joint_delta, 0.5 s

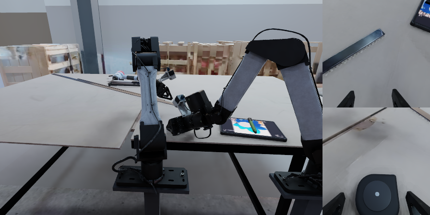R joints 58 116 48 37 18 10, 301 153 30, 69 53 -49, 61 -79 0, 88. L joints 10 134 114 -60 46 75, 501 192 97, 25 -69 -68, -94 -34 0, 54. Camera -426 180 391, 93 5 -36, 6 -100 0

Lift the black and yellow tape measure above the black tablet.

R498504500500492500499 L500500500500500500501
